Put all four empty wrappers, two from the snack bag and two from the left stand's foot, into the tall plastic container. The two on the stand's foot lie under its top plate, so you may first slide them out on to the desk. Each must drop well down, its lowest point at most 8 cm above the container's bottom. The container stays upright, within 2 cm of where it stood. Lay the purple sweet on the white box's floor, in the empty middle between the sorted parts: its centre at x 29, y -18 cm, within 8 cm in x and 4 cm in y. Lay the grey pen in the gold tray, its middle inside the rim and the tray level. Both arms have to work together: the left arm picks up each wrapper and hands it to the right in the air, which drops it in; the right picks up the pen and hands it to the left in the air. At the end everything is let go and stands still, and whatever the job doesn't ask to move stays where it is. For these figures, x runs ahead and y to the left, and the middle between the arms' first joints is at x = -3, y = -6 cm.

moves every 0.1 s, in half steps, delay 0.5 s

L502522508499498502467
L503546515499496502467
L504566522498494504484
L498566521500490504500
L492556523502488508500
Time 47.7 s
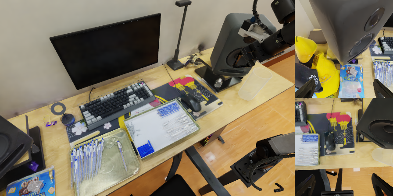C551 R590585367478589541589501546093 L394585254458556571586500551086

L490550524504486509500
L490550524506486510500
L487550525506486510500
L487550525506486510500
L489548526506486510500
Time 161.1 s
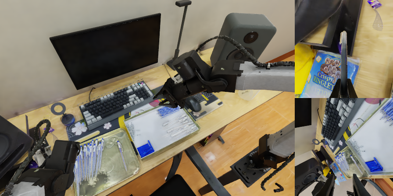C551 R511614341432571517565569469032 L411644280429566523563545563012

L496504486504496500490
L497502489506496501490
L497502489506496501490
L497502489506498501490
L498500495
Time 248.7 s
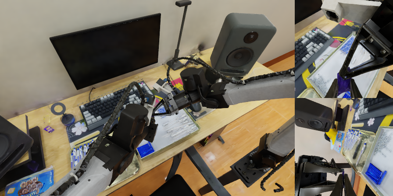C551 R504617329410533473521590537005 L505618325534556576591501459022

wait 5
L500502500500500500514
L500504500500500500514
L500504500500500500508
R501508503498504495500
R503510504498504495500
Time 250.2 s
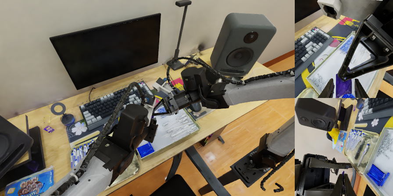C551 R504616328409530471518591538005 L505619325534556575591501458035

R527490510 L459468453501496498500
R551476516 L453448452506494497500
R573470521502502496500 L439458470506486497500
R583476524504504493500 L424484485503476499500
R585494518505506487500 L412510503503468499500
R586508517504510480500 L406522511502462501500
R588518517504512475500 L404518515505460498500
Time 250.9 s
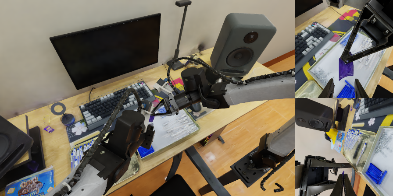C551 R508614330409532475521590537005 L501618317534557575591501458035

R589520520503516472500 L406504520508458498500
R592520524503518472500 L406500520511458497500
R591520526505518473500 L405498522511458497500
R590516527505518473500 L404502519510458498500
R588512526507518474500 L402504518510458498500
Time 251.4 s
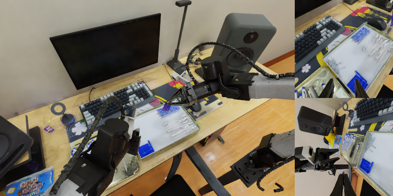C551 R523608337409537484529587540005 L487624316521559578596502472035

R585506527507518474500 L403510516508458498500
R584498529509518475500 L403518516507458499500
R584496529510516476500 L403524516504458500500
R587498528510516476500 L404532515504458502500
R586500525509516475500 L403538512502456501500
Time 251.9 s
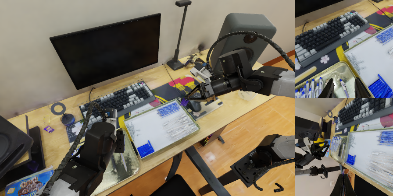C551 R543610344415552502549579537005 L468629318501558582600502498035

R586498525509516475500 L401540511502456501500
R583496526509516475500 L400538510502456501500
R585496527508516477500 L400536508502458501500
R583496526508516477500 L400536508502458501500
R583496526508516477500 L402534509504458502500
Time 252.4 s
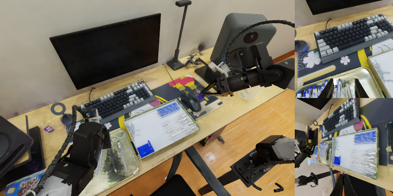C551 R559609351423562517563570534005 L453633321484556581598502519035

R583494526510516478500 L403530512504458502500
R583492526510516478500 L404526515505458503500
R584490529510516478500 L404518519507456504500
R582490530510516478500 L404518519507456504500
R583492531510516478500 L403520516505456503500
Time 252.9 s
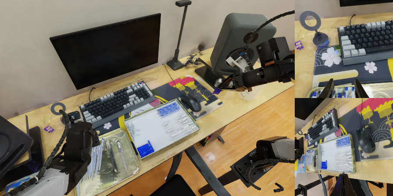C551 R576608358437571531577558526005 L435642321465558574591502541035

R582496533508516477500 L401524511505456503500
R584496533508516477500 L400526508503456504500
R582494537508516477500 L402532505500458504500
R584492538508516477500 L409528506499466502500
R583492540510518478500 L412526503497472501500
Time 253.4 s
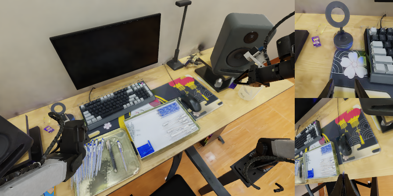C551 R596606365454576546588544516005 L416649324447557563577502563035

R583490540510516478500 L425516505495486497500
R581490543511516479500 L434510510493496496500
R584486547513516480500 L460508508493502496500
R587486549514518478500 L480512508493504496500
R586486555515520476500 L497516505492504498500
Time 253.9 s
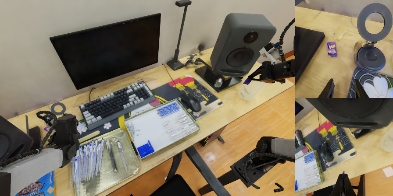C551 R611606370470579554595532506005 L401654326436556553564501577035

R581486561516520474500 L501516503494502499500
R559486552515514481500 L499512502493500501500
R551488554514516482500 L499512502495500502500
R543490555513516484500 L497510501
R541496556513518484500 L498506499
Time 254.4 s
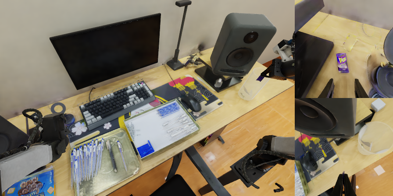C551 R627605375488579560598520494005 L393653328436557552562499578035

R534498550511516488500
R527498546510514490500
R522504539508512493500
R518508534506512494500
R517508532505510496500
